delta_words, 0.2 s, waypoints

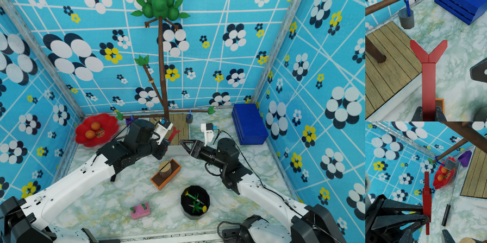R 0 573 376, -84 9 53, 33 86 38, 29. L -69 584 385, 50 64 58, 76 0 -65, 11. Camera 839, -1 76 65, 100 1 0

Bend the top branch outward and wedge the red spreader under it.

R left 36 down 1 away 25 tipaway 0 open 1 L right 1 down 1 tipaway 0 close 11
